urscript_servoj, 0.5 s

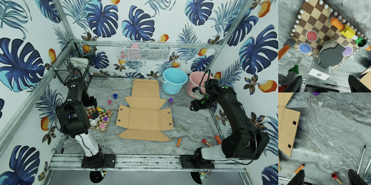R joints -5 82 79 -73 -4 -19, 288 -318 206, 23 7 -97, 25 -97 -1, 71. L joints 26 103 89 -81 1 -2, 293 405 150, -9 -4 -100, 38 -93 0, 73. Camera -135 84 854, 64 -2 -76, 0 -100 3
servoj([-0.0874, 1.4268, 1.3743, -1.2773, -0.0726, -0.3403]) # right
rq_move(63) # right
servoj([0.4451, 1.7939, 1.5539, -1.4132, 0.0195, -0.0310]) # left
rq_move(55) # left

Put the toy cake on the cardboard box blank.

rq_move(64) # right
servoj([0.3818, 1.7269, 1.5468, -1.4209, 0.0149, -0.0289]) # left
rq_move(56) # left
